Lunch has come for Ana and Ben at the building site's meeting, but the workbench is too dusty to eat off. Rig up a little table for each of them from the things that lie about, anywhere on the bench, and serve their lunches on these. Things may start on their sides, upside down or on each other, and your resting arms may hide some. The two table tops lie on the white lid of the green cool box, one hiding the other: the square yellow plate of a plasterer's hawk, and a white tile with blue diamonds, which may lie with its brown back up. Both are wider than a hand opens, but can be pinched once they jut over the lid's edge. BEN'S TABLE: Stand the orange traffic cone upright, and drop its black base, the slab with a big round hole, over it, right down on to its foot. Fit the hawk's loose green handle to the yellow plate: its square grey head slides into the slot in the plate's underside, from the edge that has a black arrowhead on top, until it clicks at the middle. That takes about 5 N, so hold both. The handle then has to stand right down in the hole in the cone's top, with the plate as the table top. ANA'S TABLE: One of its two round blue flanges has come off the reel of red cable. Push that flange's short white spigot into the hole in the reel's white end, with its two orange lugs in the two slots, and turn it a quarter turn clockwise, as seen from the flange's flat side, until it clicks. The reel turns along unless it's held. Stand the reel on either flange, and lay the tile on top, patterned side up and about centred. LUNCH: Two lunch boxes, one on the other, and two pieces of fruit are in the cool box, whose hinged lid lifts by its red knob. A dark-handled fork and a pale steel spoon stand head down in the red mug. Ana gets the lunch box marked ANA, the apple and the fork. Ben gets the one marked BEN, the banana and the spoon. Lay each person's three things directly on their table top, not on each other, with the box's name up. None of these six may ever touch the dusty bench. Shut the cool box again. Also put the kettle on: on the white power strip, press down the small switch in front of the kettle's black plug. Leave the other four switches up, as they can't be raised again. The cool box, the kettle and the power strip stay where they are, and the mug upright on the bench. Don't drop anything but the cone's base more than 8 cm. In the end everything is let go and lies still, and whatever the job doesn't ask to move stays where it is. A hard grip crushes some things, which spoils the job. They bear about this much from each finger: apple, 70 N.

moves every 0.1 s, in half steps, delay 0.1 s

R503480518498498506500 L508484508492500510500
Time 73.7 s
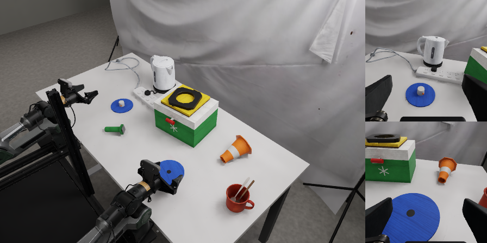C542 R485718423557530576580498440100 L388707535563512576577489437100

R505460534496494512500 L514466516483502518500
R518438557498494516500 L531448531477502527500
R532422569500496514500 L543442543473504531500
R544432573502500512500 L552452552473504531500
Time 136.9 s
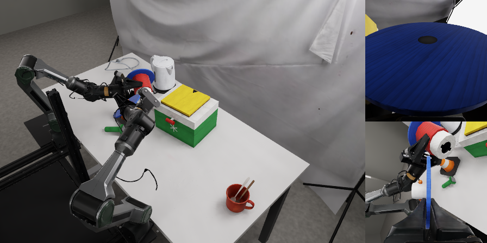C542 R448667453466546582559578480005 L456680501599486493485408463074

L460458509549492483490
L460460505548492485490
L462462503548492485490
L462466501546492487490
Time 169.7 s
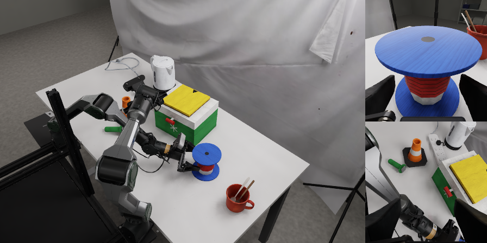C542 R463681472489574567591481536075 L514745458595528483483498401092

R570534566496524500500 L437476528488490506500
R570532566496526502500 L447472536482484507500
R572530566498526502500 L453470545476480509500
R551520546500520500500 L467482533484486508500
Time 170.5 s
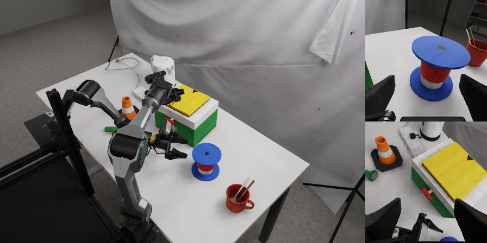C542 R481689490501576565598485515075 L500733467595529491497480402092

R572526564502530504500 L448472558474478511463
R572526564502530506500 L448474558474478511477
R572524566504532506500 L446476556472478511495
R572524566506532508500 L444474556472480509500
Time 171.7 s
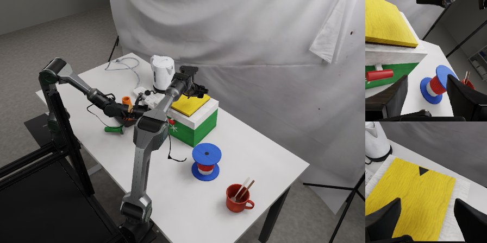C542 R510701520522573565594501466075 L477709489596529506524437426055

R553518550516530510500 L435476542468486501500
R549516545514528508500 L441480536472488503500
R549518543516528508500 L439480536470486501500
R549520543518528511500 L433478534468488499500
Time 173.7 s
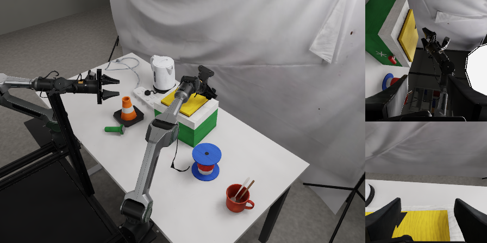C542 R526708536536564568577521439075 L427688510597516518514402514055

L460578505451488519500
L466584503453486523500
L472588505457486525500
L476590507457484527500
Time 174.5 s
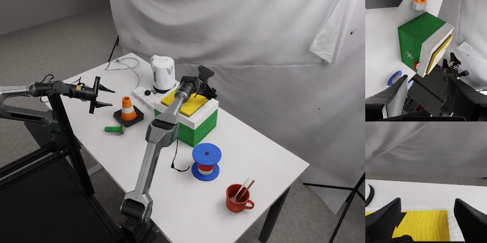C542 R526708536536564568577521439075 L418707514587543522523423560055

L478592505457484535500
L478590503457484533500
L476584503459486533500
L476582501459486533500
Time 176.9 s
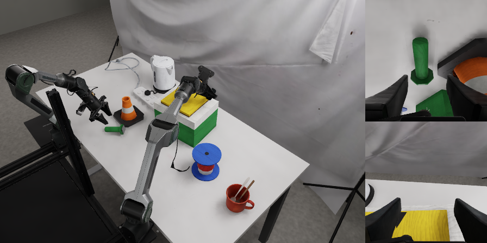C542 R526708536536565568577521439075 L407742519548588497515496599055

L494506486494502502500
L496504492
L496504494
L498504494
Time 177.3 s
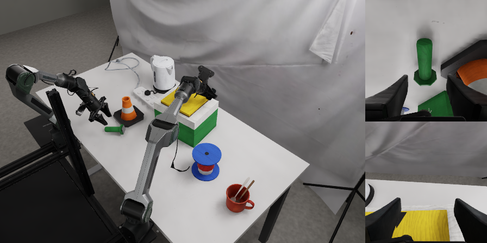C542 R526708536536565568577521439075 L406742518547588494515498599055

L498504496
L498502496
hold
hold
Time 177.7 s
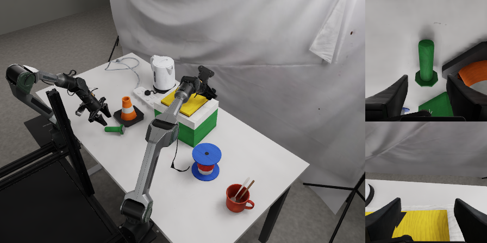C542 R526708536536565568577521439075 L406742517547588494515499599055

hold
R500516502 L512520498
R500532502 L522540497
R502544502 L532556499
R502544504500502500500 L538562503
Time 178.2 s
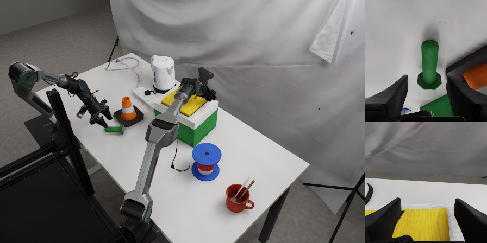C542 R526713536535565567577521439075 L408748516546588491516502599055

R502524504 L538562503
R500508502 L536558503
L522538505
L510518504
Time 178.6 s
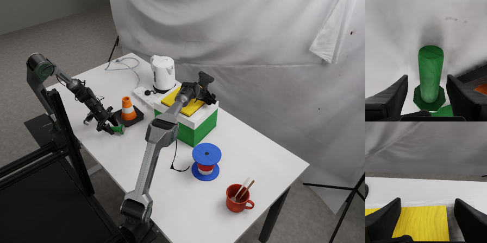C542 R526716536536565567576521438075 L414757515547588493515500599055

R488498510 L502506506
R475496517 L500504504
R463496523500490500500
R449500526500482500500
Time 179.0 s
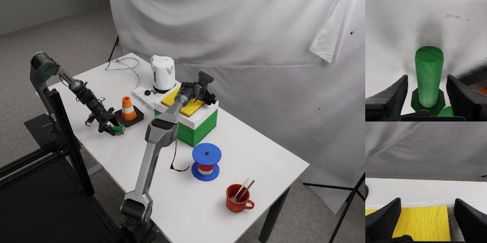C542 R525715537537564568576522439075 L414757516547588493515500599055

R443506524498478500500 L498500502500500500462
R439508524498476500500 L500500502500500500462
R431508524498474502500 L500470502500500500476
R427508522498474502500 L498440500500500500489
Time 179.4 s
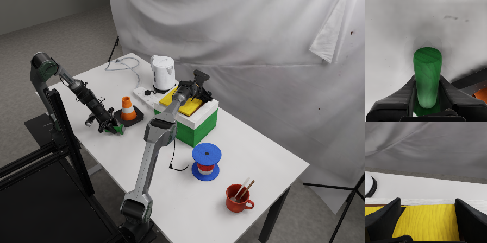C542 R519715540530564571582520447075 L414757516547588494514499599028

R441508516498480502500 L500442502500500500489
R440508514498482502500 L502434500500500500489
R436508514498480502500 L504426500
R428506512500478502500 L504440502
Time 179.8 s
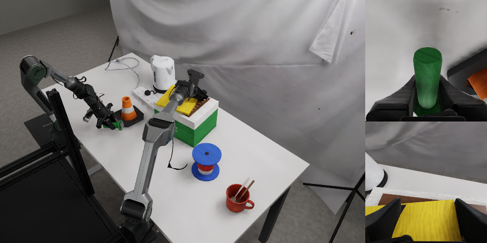C542 R512715541523564573587520455075 L414747516546588495515498599028

R422506512500476502500 L502464500
R422506510500476502500 L502484500
R424506510498476502500 L504488502
R442506506498482502500 L506488502
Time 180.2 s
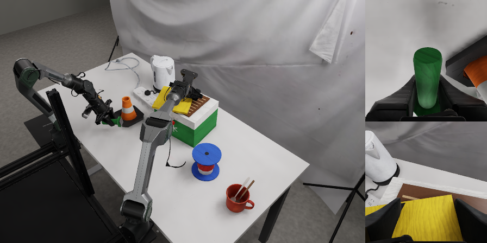C542 R502715542515564576592520465075 L413744516545589494515499599028

R460506505498488504500 L506488502
R474506501498494504500 L504490502
R480506501 L502494502
R482506501
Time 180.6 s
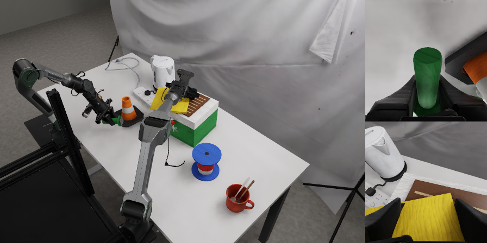C542 R500715542512564576593520468075 L414743516546588494515499599028

R490498498
R498490496
R502488496
R504482496
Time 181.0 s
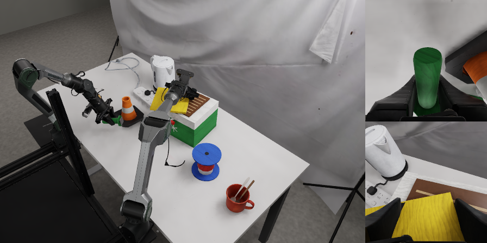C542 R498715542510565575593521469075 L414743516546588494515499599028

R506478498
R506476498
R508474500
R510472500
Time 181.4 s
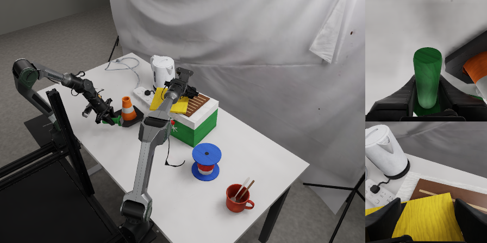C542 R498713542509565575593521470075 L414743516546588494515499599028

R512474498
R512484498
R512492498
R512494498
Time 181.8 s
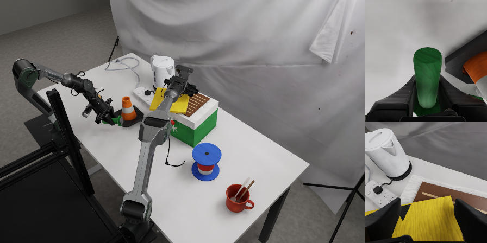C542 R497710542509565575593521471075 L414743516546588494515499599028

R514494500
R514494500
R514494500
R512498500
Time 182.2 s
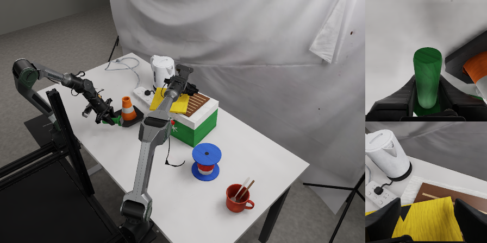C542 R498709542509564576593522471075 L414743516546588494515499599028

R508502498
R504504500
R502504500
hold
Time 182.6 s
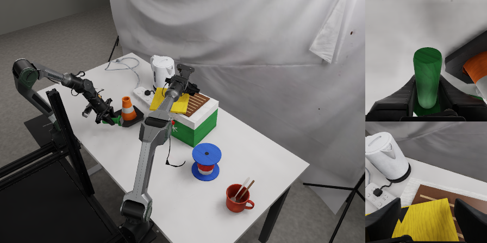C542 R499709542509564576593522470075 L414743516546588494515499599028

hold
hold
hold
R486476484504506502500
R473450465510514504500
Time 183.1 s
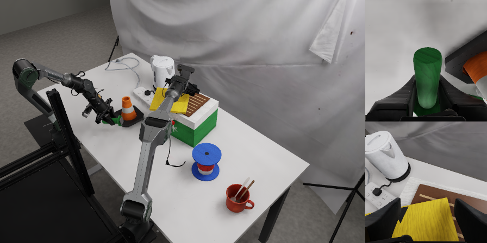C542 R499709541510565575593522469075 L414743516546588494515499599028

R460432447520520511500
R448418440530524513500
R446432442533522519500
R452452445535522525500
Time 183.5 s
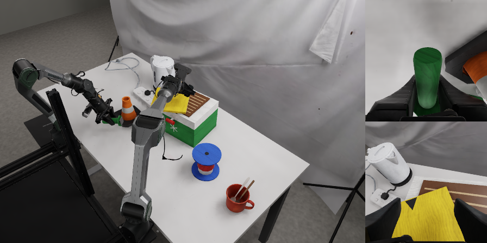C542 R493699532516558580586532460075 L414743516546588494515499599028

R458476447535518527460
R464490449535518529460
R468496449537516531472
R470498449537514533492
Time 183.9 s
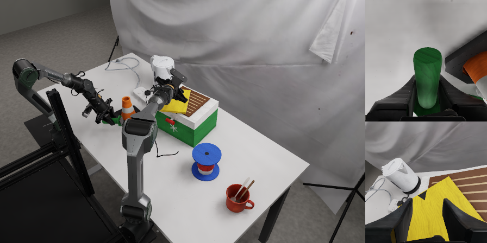C542 R488697523519546587574552457035 L414743516546588494515499599028

R474502445537512533500
R476504443535514533500
R478508441535514535500
R480510441535514535500
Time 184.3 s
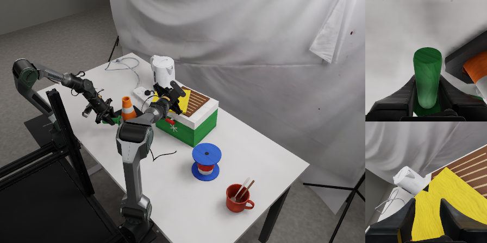C542 R485699514520533592559571462035 L414743516546588494515499599028

R482512439535512537500
R482514441535510537500
R480518445535508537500
R478520449535506537500
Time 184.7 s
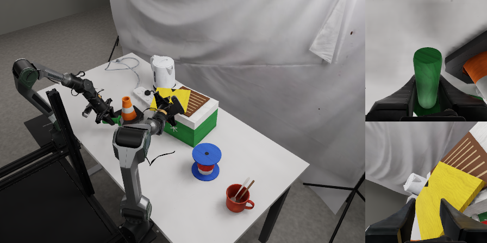C542 R484702504522521595540587471035 L414743516546588494515499599028

R473524461533502539500
R473528469531500539500
R470536489527496537500
R468542501519494533500
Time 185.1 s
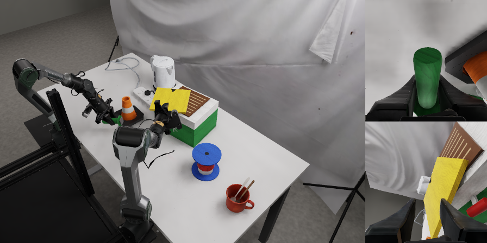C542 R481706499521509597519597487035 L414743516546588494515499599028

R470540507515494526500
R476530505509494518500
R480524503506494514500
R484522504504496510500
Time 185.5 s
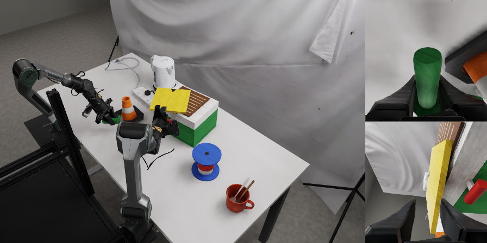C542 R478711501518505598507600494035 L414743516546588494515499599028

R482522503504496508500
R484520506504496508500
R486518506504496508500
R486516506504496508500
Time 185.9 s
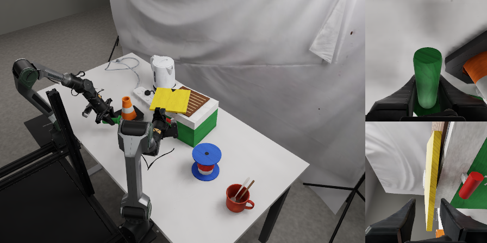C542 R476714502517505598502600495035 L414743516546588494515499599028

R486512506504496506500
R486506504
R490500502
R492496502
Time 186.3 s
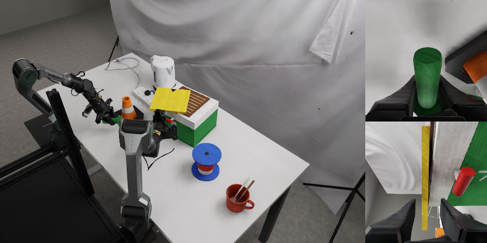C542 R476716502516505599498600495035 L414743516546588494515499599028

R492496502
R492498502
R492498502
R494498500
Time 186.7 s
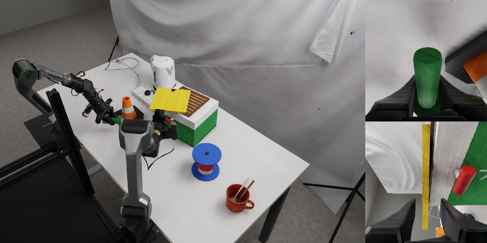C542 R475716502515504599499600496035 L414743516546588494515499599028

hold
hold
hold
hold
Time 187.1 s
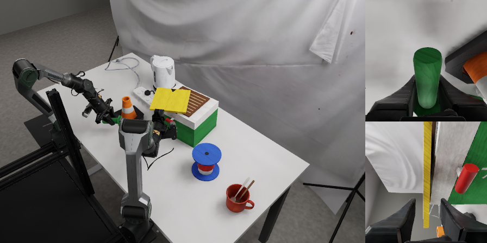C542 R475716503515504599499600497035 L414743516546588494515499599028

hold
R501500522502498498500
R503498546
R506494562506498498500
R508496560
R507502542
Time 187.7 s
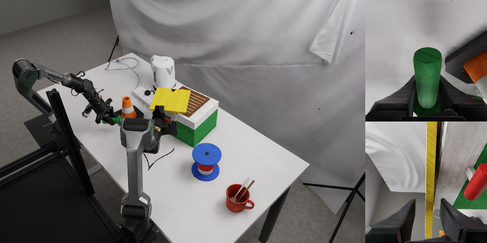C542 R475714511514500599500600501035 L414743516546588494515499599028

R505506522
R504506508
R502504504
R502504502
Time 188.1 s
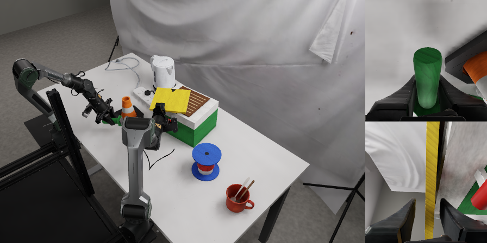C542 R475715513513500599500600500035 L414743516546588494515499599028

R502504502
R502504502
R502502502500500500465
R502500500502500500465
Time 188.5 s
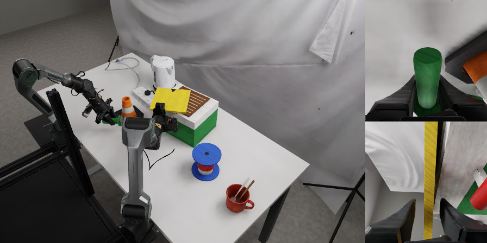C542 R475715514513501599500600499020 L414743516546588494515499599028

R502500500502500500480
R502502498500500500490
R502500498500500500490
R502500498500500500490
R502484498
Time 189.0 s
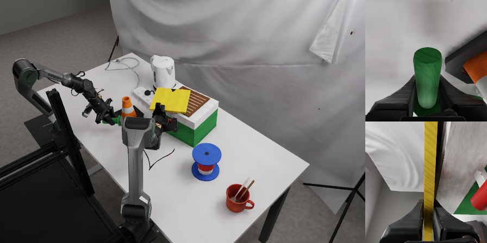C542 R475715514513500599500600500010 L414743516546588494515499599028

R502466498
R502454498
R502444498
R502448500
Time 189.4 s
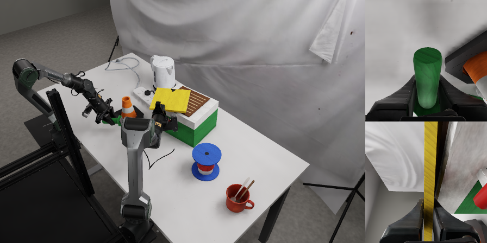C542 R475714514513504599499600496010 L414743516546588494515499599028

R500456500508500498490
R500458502510500498490
R500458502512500498490
R502458502512500498490
